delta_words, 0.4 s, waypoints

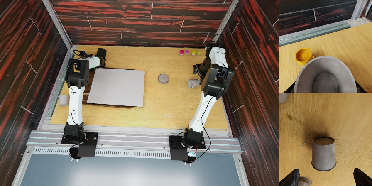R 400 793 579, -6 100 -5, 22 -3 -97, 89. L -395 853 736, -81 47 34, 39 1 92, 60. Camera 886, 1 86 50, 100 -1 0

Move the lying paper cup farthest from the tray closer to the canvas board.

R left 2 down 2 near 2 tipnear 1 tipleft 2 open 1 L right 2 up 23 near 30 tipnear 7 ccw 6 tipright 10 close 3
